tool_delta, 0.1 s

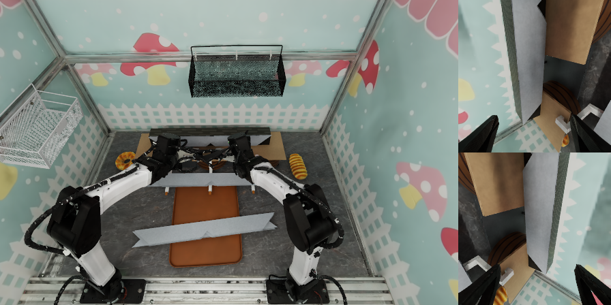R 49 718 604, -1 54 84, -3 -84 54, 86. L -216 719 597, -3 56 83, 0 83 -56, 85. Camera 894, 0 78 63, 100 0 0

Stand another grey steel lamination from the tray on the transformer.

R497461486530499500501 L504535487472501499501
